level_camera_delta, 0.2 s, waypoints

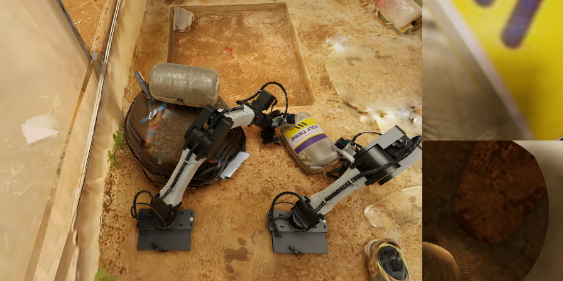R 454 935 395, -55 79 28, 62 17 77, 93. L 269 933 542, 73 68 -6, -13 5 -99, 94. Camera 957, -2 88 48, 100 2 0

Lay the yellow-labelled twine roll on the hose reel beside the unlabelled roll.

R500498498496501500501 L500502500500500500500
